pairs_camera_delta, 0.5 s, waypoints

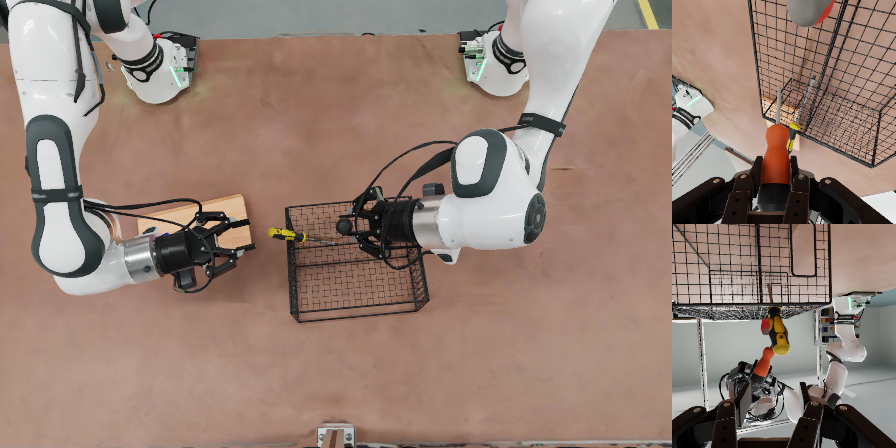R -179 21 831, 96 -24 15, -28 -91 32, 52. L 23 1 810, -71 4 70, 15 98 10, 32. Camera 1040, -2 -36 -93

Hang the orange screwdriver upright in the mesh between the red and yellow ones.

R: position x=-3 y=+1 z=-2 rotation rx=+0.2 ry=-0.2 rz=-0.7 grip=-1 | L: position x=+16 y=-23 z=-3 rotation rx=-17.3 ry=+3.8 rz=-0.5 grip=-32
